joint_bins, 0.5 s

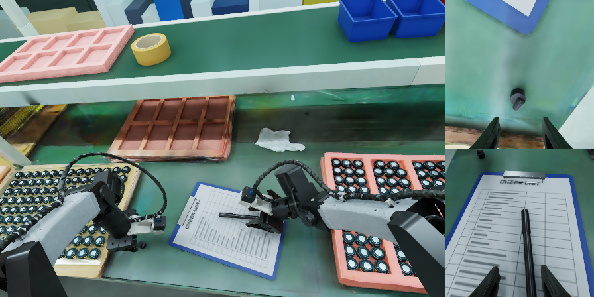R joints 38 115 63 3 -37 -33, 302 60 45, 4 80 -60, 100 -6 -1, 46. L joints 19 83 49 -57 -1 94, 208 386 52, -2 1 -100, -96 -26 1, 47. Camera -1 5 708, 63 19 -75, 12 -98 -15

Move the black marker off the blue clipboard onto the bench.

127 134 133 127 127 126 125 125 130 122 136 128 125 126
